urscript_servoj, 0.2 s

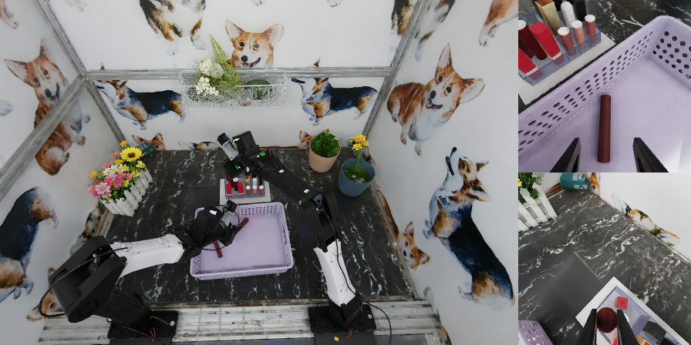R joints 32 126 116 -31 -12 -8, 493 60 191, 49 59 -64, 75 -66 -3, 18. L joints -43 87 38 11 -2 -4, 297 37 85, 60 -50 -63, -62 -78 2, 48. Camera -129 -44 889, 64 -2 -77, -3 -100 0
servoj([0.5541, 2.2040, 2.0332, -0.5352, -0.2165, -0.1369]) # right
rq_move(206) # right
servoj([-0.7526, 1.5234, 0.6559, 0.1891, -0.0398, -0.0638]) # left
rq_move(123) # left

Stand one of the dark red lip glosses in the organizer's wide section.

servoj([0.5586, 2.2139, 2.0176, -0.4690, -0.1895, -0.1509]) # right
rq_move(245) # right
servoj([-0.7394, 1.5589, 0.6824, 0.1348, -0.0190, -0.0300]) # left
rq_move(124) # left
